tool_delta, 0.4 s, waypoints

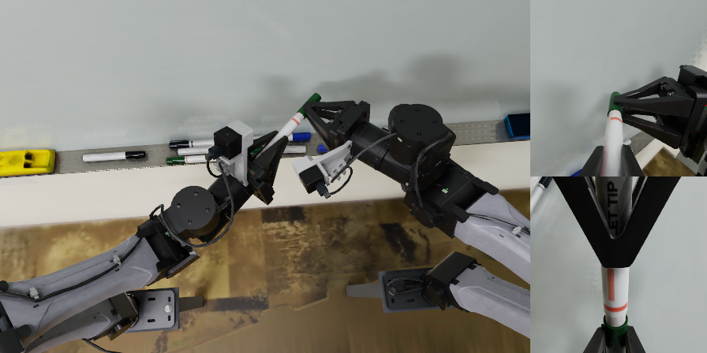R 70 560 282, -74 26 62, -20 -97 16, 17. L 13 562 233, 65 -1 76, 73 -27 -63, 16. Camera 811, -1 96 29, 100 1 0

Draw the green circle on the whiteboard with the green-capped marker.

R530490499502508502483 L495499501500498501484
